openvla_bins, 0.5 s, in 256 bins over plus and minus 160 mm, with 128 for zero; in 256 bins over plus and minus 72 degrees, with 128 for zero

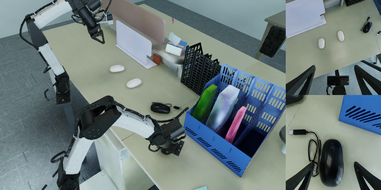R 125 230 1064, 30 32 90, 86 32 -40, 94. L -227 -315 1252, 42 60 68, 28 62 -73, 94. Camera 911, 0 -75 -67

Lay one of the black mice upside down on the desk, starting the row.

128 128 128 128 128 128 255 128 128 128 128 128 128 255
